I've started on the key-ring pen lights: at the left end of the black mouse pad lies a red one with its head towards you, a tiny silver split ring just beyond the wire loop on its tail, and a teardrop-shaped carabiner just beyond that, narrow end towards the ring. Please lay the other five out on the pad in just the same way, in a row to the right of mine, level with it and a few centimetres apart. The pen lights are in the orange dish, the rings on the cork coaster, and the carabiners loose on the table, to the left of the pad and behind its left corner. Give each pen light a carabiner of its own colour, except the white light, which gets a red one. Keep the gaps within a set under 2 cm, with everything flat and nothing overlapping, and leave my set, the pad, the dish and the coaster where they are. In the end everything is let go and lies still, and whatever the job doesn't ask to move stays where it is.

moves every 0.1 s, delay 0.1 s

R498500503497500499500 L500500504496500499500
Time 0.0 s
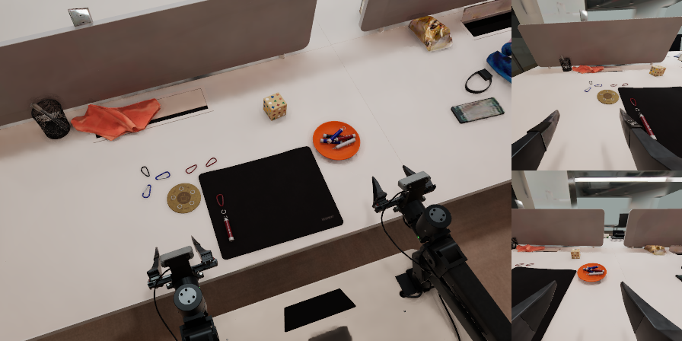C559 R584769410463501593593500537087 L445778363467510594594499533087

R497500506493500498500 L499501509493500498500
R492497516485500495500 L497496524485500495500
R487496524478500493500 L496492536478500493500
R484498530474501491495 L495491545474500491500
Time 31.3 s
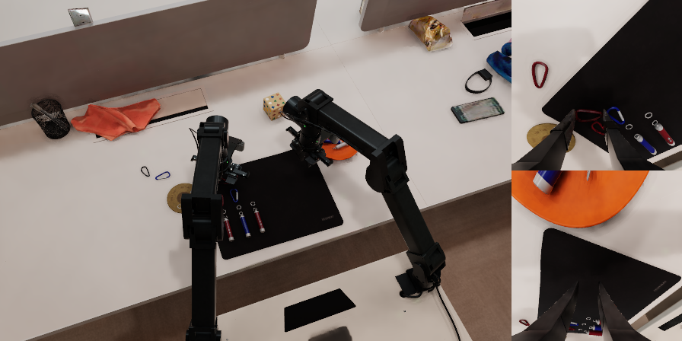C559 R537802439499600494558495418024 L474805423508599507588497453040

R546503550503545497500 L543490488509556493490
R545504546502544498500 L541492489510555492490
R531502532502532499500 L528496494509540494490
R519502518501521499500 L518498499508525496490
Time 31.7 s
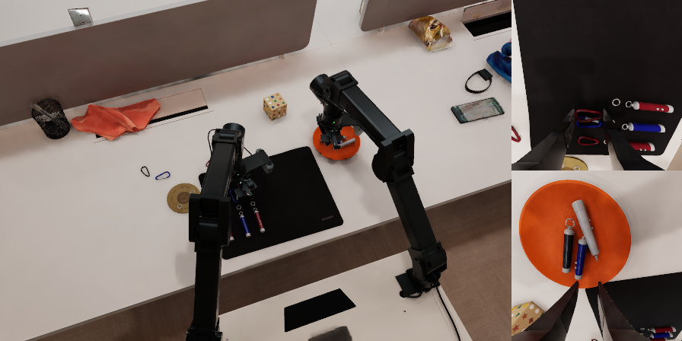C559 R553802458499600499507499400024 L489806417521598502540494409040

R506501505500510499500 L508500504506511498490
R502500501499504499500 L503501505505505498490
R503500500 L503499505504502498490
R503500499 L503497505504501498490
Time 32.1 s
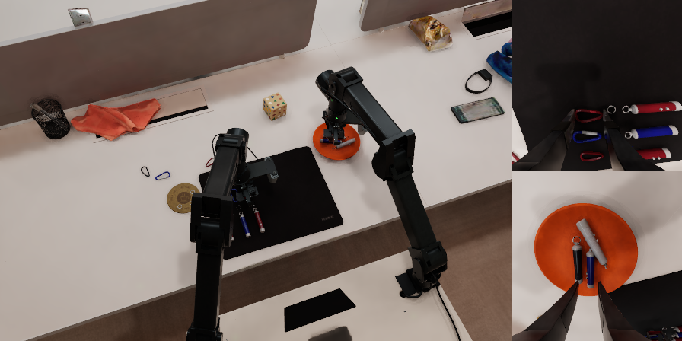C559 R556803461500600500494500400024 L491809416524597502526496403040

R503500499 L502494506504500499490
R502500499 L502494505503500499490
R502499500 L502494505
R501498501 L502494505
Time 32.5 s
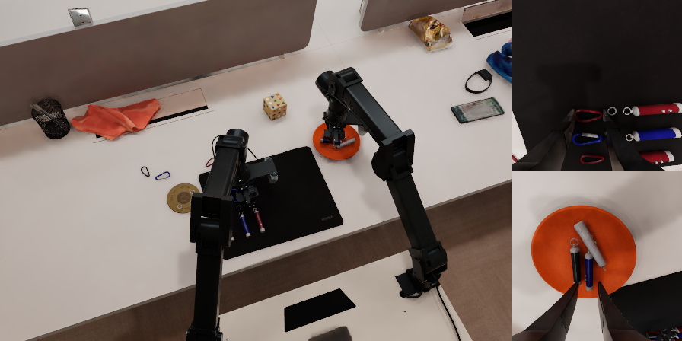C559 R556804460500600499493499400024 L492810416524597503525497403040

R501498500 L502494505
L502494505
L502495504
L501496502
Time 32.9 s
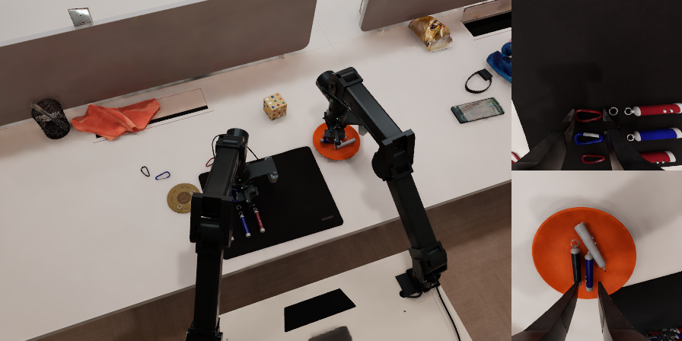C559 R556803460501600499493499400024 L492809417524597504525498403040

L501497501
L501497501
L501497501
L500498500
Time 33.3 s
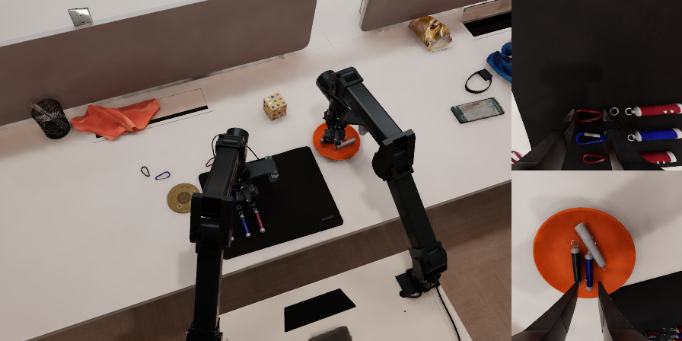C559 R556803460500600499493499400024 L492809417525597505525498403040

hold
hold
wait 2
L500503499
L500505500
